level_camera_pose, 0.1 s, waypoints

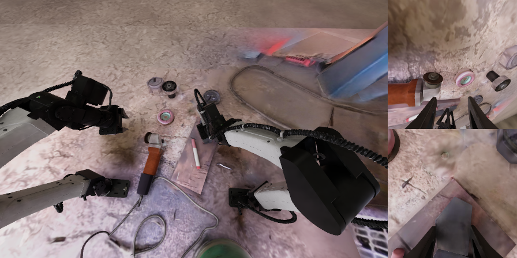R 38 586 276, -22 86 47, 90 0 43, 48. L -293 471 243, 14 94 31, -3 -31 95, 44. Camera 626, -2 91 41, 100 3 0
R510647319478586547590500543048 L427618311514594531497469595044

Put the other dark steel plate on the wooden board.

R509650320479585548591499541005 L427618311514594532497469595045
